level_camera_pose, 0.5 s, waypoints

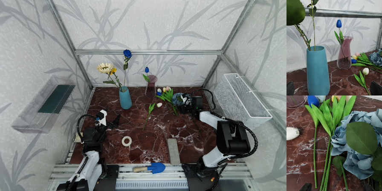R 312 778 537, -24 67 70, 94 -2 34, 60. L -190 641 392, 45 -11 89, 89 0 -45, 95. Camera 882, 0 77 64, 100 0 0
R578694384476567570594498534060 L452660348545489589589500455095

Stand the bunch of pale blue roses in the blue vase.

R598704383482580557595499531060 L452660348545490589589500455095
